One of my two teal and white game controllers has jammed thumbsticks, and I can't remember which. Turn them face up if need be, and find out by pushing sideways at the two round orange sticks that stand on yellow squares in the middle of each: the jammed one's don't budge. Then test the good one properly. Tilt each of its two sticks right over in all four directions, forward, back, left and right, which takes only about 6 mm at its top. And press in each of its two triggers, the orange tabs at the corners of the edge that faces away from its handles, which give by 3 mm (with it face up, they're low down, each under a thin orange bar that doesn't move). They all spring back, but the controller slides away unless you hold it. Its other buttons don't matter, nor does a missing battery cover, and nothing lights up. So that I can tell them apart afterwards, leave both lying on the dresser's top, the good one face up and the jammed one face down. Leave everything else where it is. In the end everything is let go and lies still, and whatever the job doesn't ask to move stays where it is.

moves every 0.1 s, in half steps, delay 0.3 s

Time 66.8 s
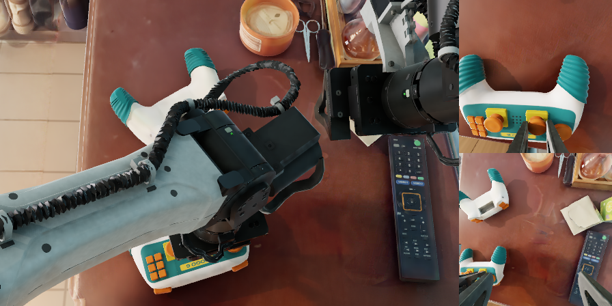C563 R547631329478589539597515519090 L508664303499600508595499531019

L494512489461506491500
L494510487461506491500
L493512485461506490500
L493512483461506490500
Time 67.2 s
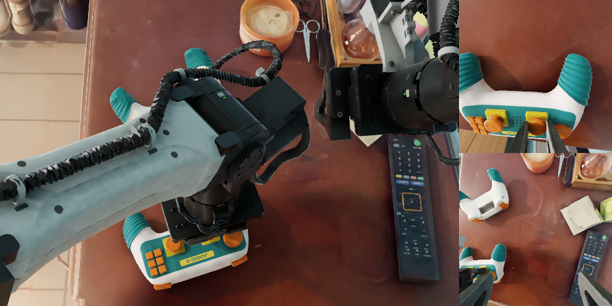C563 R547631329478589539597515519090 L508664304501600496595500532019

L493512483458504488500
L492512482458504488500
L492510482466504492500
L493508479475504493500
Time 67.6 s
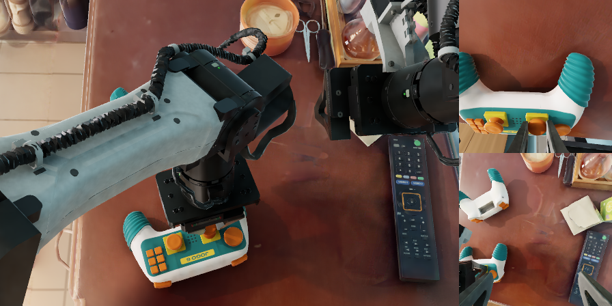C563 R547631329478589539597515519090 L508665305506598481595500531019

L493506477480504496500
L493504479482502497500
L494504481484500497500
L494506481484500497500
